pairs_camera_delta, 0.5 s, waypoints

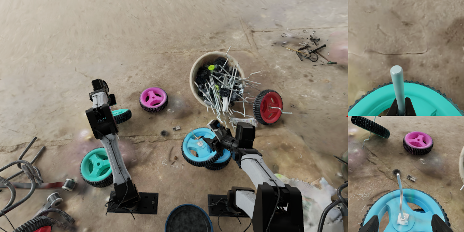R 161 86 864, -61 -23 76, 68 -65 34, 59. L -406 -83 1185, -11 8 99, 97 -22 12, 8. Camera 1089, -1 -54 -84

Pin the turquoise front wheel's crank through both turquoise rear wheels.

R: position x=+0 y=+0 z=+0 rotation rx=-0.2 ry=+0.4 rz=+0.4 grip=+1 | L: position x=+3 y=-2 z=-12 rotation rx=-0.5 ry=+1.2 rz=+0.1 grip=-8
